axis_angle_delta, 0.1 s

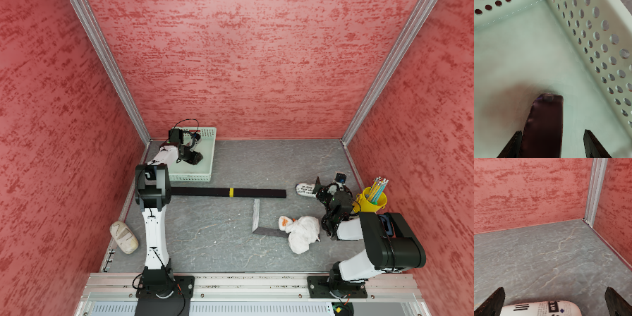R 377 -346 132, 96 -21 -18, -22 -98 -3, 94. L 580 270 54, 51 -29 -81, -51 -86 -2, 58. Camera -118 47 899, 63 0 -78, 0 -100 0

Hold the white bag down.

right position: 0.0 0.0 0.0
left position: -0.6 0.0 -0.6; rotation: 0.01 1.00 0.00 1.4; gripper: 5.8
